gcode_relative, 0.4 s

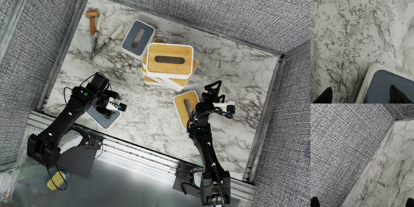R 420 -261 191, 90 -39 -21, -40 -52 -76, 93. L 208 177 121, 2 -49 -87, -100 1 -3, 65. Camera 167 -29 1199, 10 3 -99, 31 -95 0

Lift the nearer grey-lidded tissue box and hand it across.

T1 G91 G1 X-3.9 Y-0.9 Z-5.0 A1.2 B-1.8 C-1.6 S93.8
T2 G91 G1 X-3.1 Y19.1 Z-12.5 A4.1 B-0.2 C-8.6 S64.2
